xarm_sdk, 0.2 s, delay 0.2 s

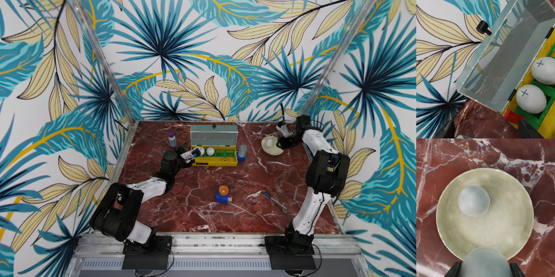R 485 -372 97, 41 14 -90, 38 -92 3, 44. L 401 139 166, 88 -42 -24, -45 -54 -71, 58. Camera -106 55 889, 62 -1 -78, 0 -100 1
right.set_servo_cartesian([485.4, -371.8, 97.3, 178.2, -26.0, 23.1])
right.set_gripper_position(399)
left.set_servo_cartesian([401.5, 138.5, 165.8, -108.4, -41.6, -103.1])
left.set_gripper_position(533)

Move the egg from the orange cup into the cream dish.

right.set_servo_cartesian([501.1, -371.8, 58.7, 180.2, -29.1, 29.5])
right.set_gripper_position(370)
left.set_servo_cartesian([423.0, 143.6, 168.3, -122.9, -49.6, -80.8])
left.set_gripper_position(535)
